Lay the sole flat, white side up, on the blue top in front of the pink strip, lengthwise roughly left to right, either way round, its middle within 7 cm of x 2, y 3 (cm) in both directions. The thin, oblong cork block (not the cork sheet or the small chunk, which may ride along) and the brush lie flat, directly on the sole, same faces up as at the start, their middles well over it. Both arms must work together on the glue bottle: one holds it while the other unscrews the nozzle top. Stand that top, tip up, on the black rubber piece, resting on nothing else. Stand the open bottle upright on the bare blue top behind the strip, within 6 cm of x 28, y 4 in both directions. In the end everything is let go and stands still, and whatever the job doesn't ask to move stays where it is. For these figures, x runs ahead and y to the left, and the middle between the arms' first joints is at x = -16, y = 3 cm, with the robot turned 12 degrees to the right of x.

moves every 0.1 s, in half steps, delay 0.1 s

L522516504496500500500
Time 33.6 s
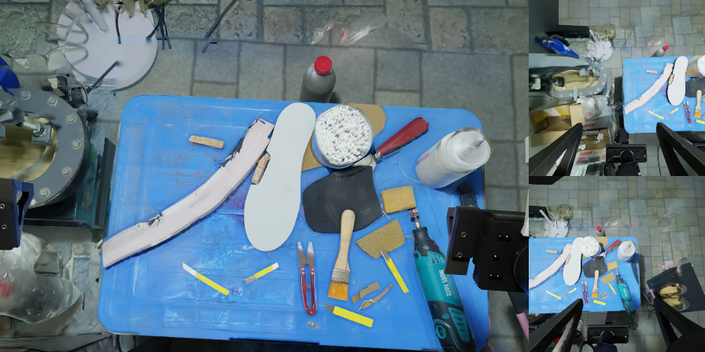C579 R559628265504587550600499494094 L423629272504588547600499493094

L542530507492502502500
L562546511488502502500
L566550513488498502500
L560550517488494502500
L560550519488492502500
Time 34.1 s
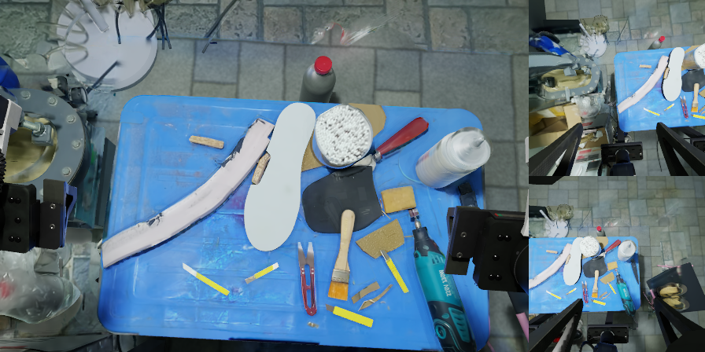C579 R559628265504587550600499494094 L434636273506591541599499487094

L560552519488492502500
L564554517488494502500
L542540513492492502500
L544538513492492502500
L550542515490492504500
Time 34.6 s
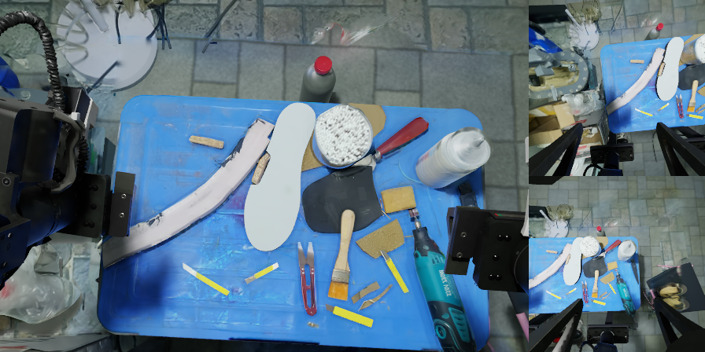C579 R559628265504587550600499494094 L447646276506594533599499486094

L566552515486496504500
L548544511488496504500
L544540509490494504500
L548540509492494504500
L564550511488498504500
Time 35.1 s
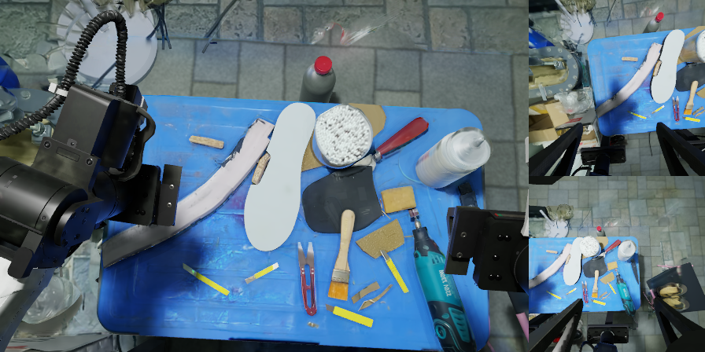C579 R559628265504587550600499494094 L458654278504596526599499486094

L550540509490496502500
L550536511490496502500
L556530513492496502500
L570538516490498502500
L554528513494498500500
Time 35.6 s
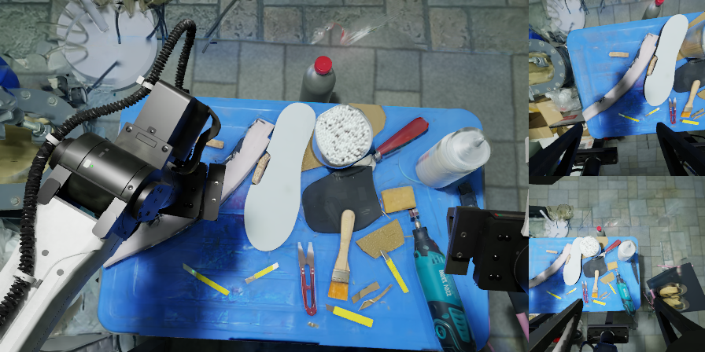C579 R559628265504587550600499494094 L470664280502599517599501485094

L552528511492498500500
L560528511492498500500
L576538512488500500500
L558532505488500500500
L556532503488498500500
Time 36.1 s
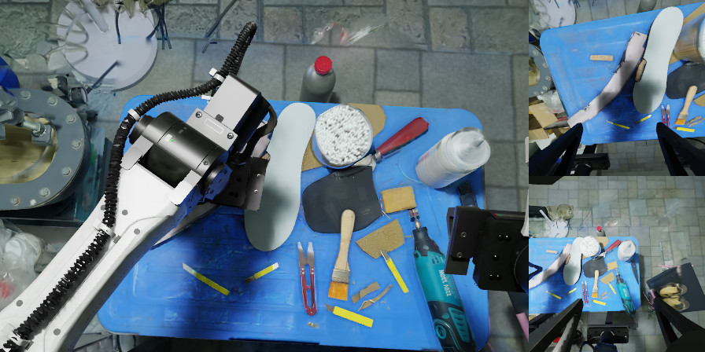C579 R559628265504587550600499494094 L481672283500599512599502483094

L560532503488498500500
L574542504484500500500
L554536493484500502500
L546540489482500502500
L540536487484498502500
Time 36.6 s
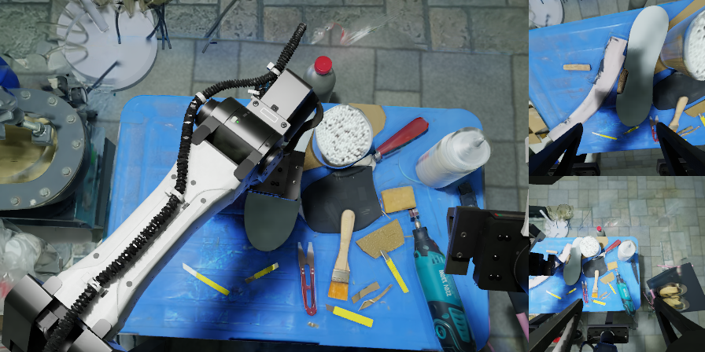C579 R559628265504587550600499494094 L493680287501600508598501482094

L544538491484500502500
L530532483484500504500
L520530480486500504500
L512526480488498504500
L514528484488498504500
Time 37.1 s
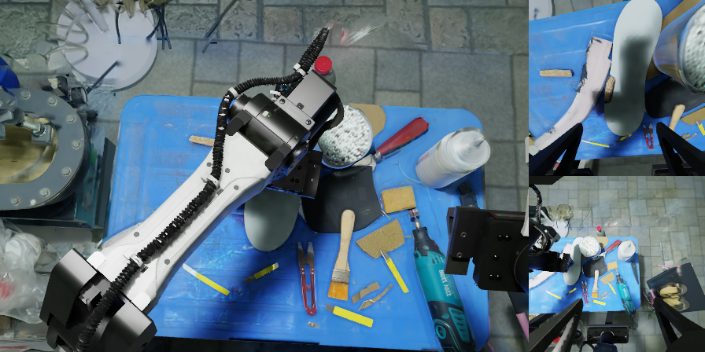C579 R559628265504587550600499494094 L500687288501600504598500482094

L516532486490500504500
L514526488490500502500
L512520488492500500500
L512518490
L512522490
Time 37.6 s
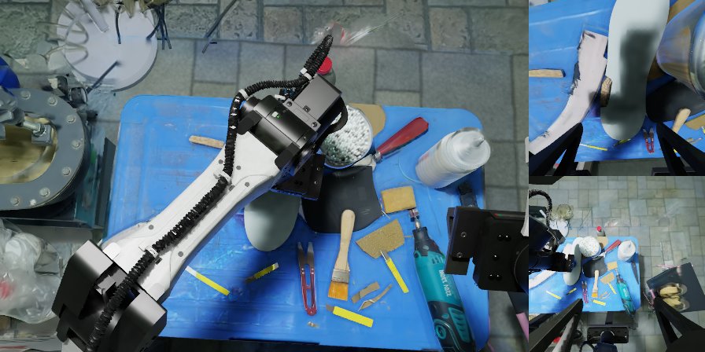C579 R559628265504587550600499494094 L501691288500600502598501482094

L512528490494500502500
L510528486492500502500
L506524484492500504500
L504518484492498504500
L502516482492498504500
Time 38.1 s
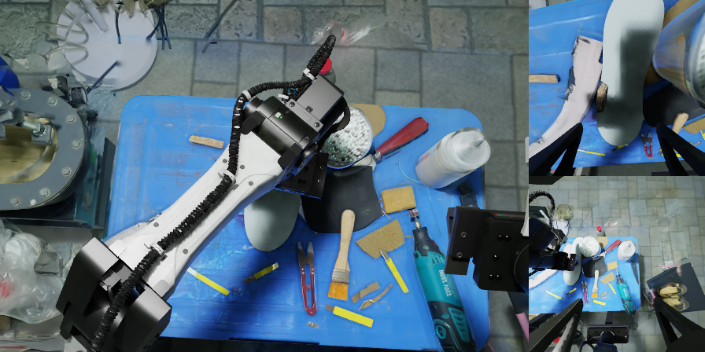C579 R559628265504587550600499494094 L503693289501600503598500482094

L502516482492500504500
L502516482492500504500
L500514484492500504500
L498508486494500502500
L494502490
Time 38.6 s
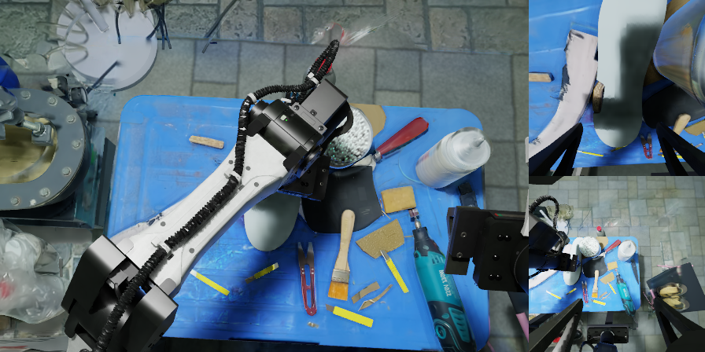C579 R559628265504587550600499494094 L504695288500600501598500482094

L494498492
L494498492
L494498494
L494498494
L494498496
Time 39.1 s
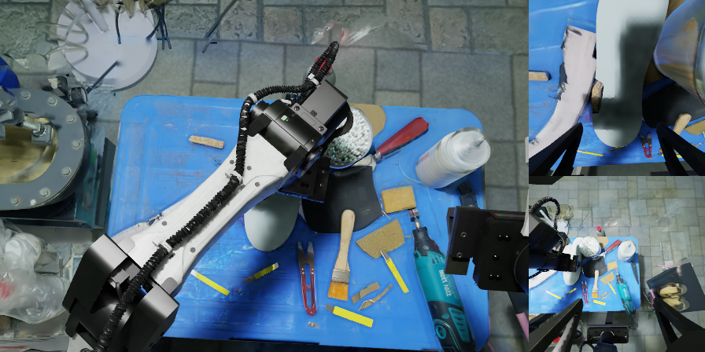C579 R559628265504587550600499494094 L504695287500600500598500482094

L496498498
L498496500
L500496500
L500496500
L500496502
L500494502
L500494502
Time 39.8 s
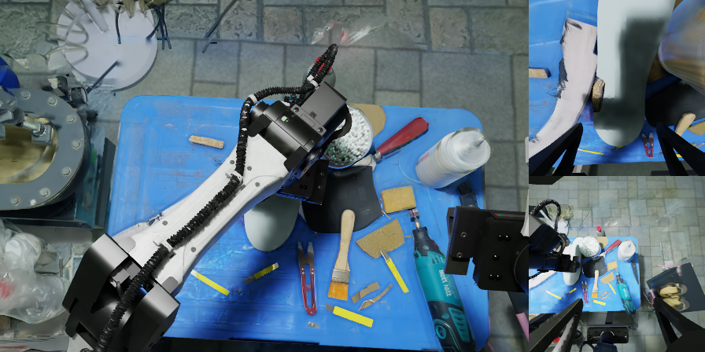C579 R559628265504587550600499494094 L503695286499600499598501482094

L500494502
L500494502
L500494502
L500494502
L500494502
L502502502
L502510500
L502514502
L506514504
L512514510504502496500
L514516512506502496500
L514514512506502496500
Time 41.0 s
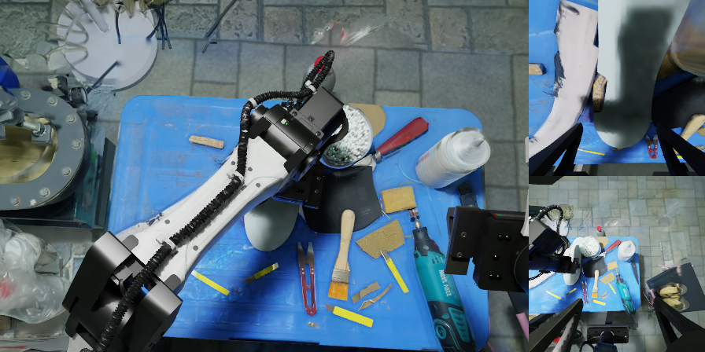C579 R559628265504587550600499494094 L502698285497600497598502482094

L514514510504502496500
L512510510504502496500
L512508510
L512508510
L512508510
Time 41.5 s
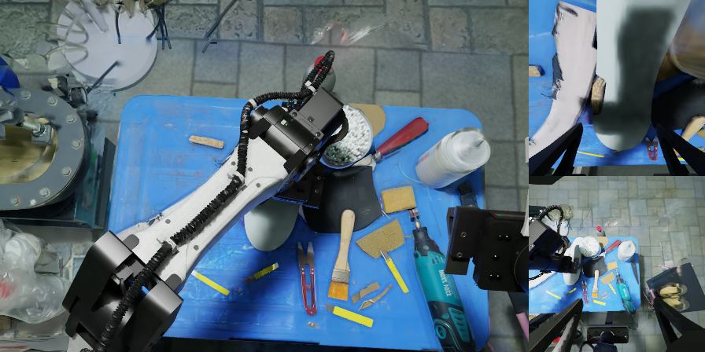C579 R559628265504587550600499494094 L502698285498600498598502482094

L510508508
L508508504
L506508502
L504508500
L502508498
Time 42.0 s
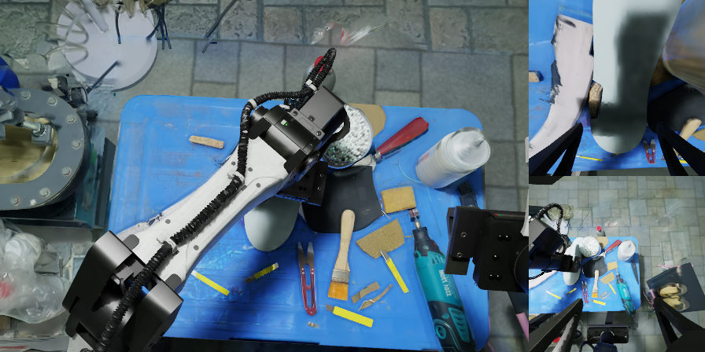C579 R559628265504587550600499494094 L503698286500600500598500482094

L500508498
L500508498
L498508498
L498508498
L500506498
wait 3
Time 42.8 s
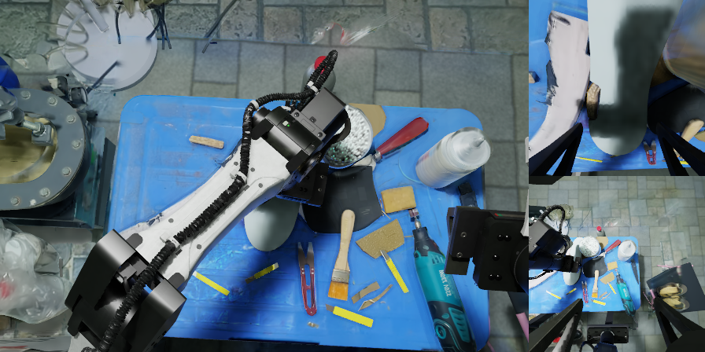C579 R559628265504587550600499494094 L503699286499600499598500481094

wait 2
L498502500
L498508500
L498514500
L496520498
L496516498
L498516500
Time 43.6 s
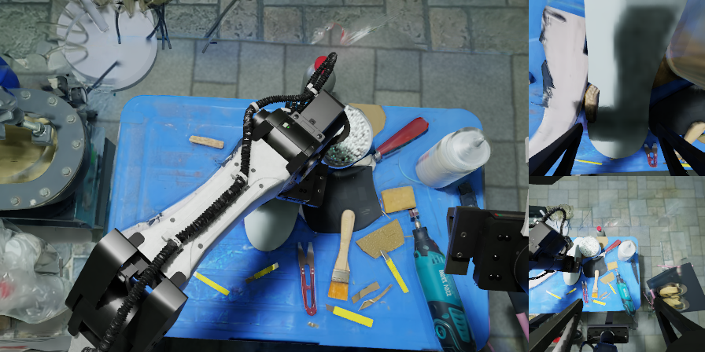C579 R559628265504587550600499494094 L503701286499600499598500481094

L498516500
L498516500
L496518498
L498516500
L498512500
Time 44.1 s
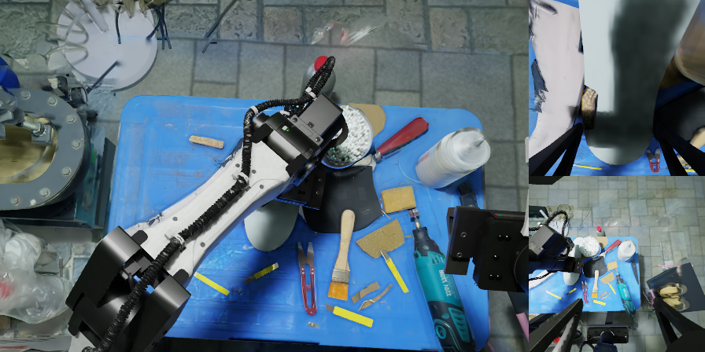C579 R559628265504587550600499494094 L503703286499600499598500481094

L498508500
L498506500
L498506498
L496506498500498500493
L496506498500498500493
